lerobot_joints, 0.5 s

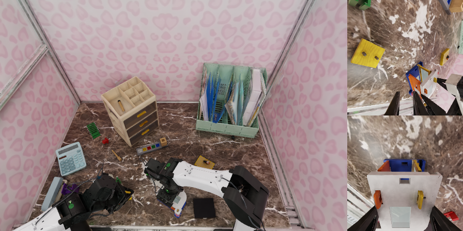R joints 61 100 68 -58 0 2, 153 -38 73, 1 0 -100, 85 -53 0, 76. L joints -49 38 22 -33 1 -90, 143 136 102, 42 -50 -76, 50 -58 65, 20. Camera -103 -57 912, 63 2 -77, 1 -100 -1
{"right_j1.pos": 61.0, "right_j2.pos": 99.8, "right_j3.pos": 68.1, "right_j4.pos": -58.0, "right_j5.pos": 0.5, "right_j6.pos": 2.1, "right_grip.pos": 79, "left_j1.pos": -48.5, "left_j2.pos": 37.8, "left_j3.pos": 21.9, "left_j4.pos": -33.1, "left_j5.pos": 0.8, "left_j6.pos": -89.8, "left_grip.pos": 21}

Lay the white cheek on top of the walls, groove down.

{"right_j1.pos": 61.2, "right_j2.pos": 100.5, "right_j3.pos": 66.7, "right_j4.pos": -57.0, "right_j5.pos": 0.8, "right_j6.pos": 2.4, "right_grip.pos": 65, "left_j1.pos": -48.5, "left_j2.pos": 37.8, "left_j3.pos": 21.9, "left_j4.pos": -33.1, "left_j5.pos": 0.8, "left_j6.pos": -89.8, "left_grip.pos": 22}
